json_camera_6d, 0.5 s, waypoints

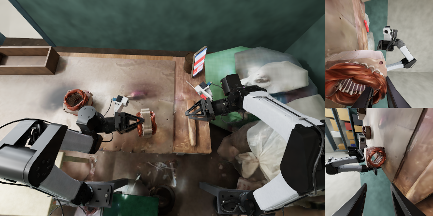R 108 27 626, -92 26 30, 37 29 88, 51. L -84 53 625, 99 -9 10, 7 -34 -94, 26. Camera 702, 0 -36 -93
{"right": {"position": [0.108, 0.027, 0.626], "rotation": [-0.138, -0.922, 0.361, 0.373, 0.289, 0.882], "gripper": 0.051}, "left": {"position": [-0.084, 0.053, 0.625], "rotation": [-0.115, -0.935, 0.336, 0.066, -0.345, -0.936], "gripper": 0.026}}

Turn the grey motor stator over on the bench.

{"right": {"position": [0.045, 0.033, 0.626], "rotation": [-0.121, -0.922, 0.369, 0.183, 0.344, 0.921], "gripper": 0.052}, "left": {"position": [-0.097, 0.056, 0.629], "rotation": [-0.126, -0.918, 0.377, 0.083, -0.388, -0.918], "gripper": 0.054}}
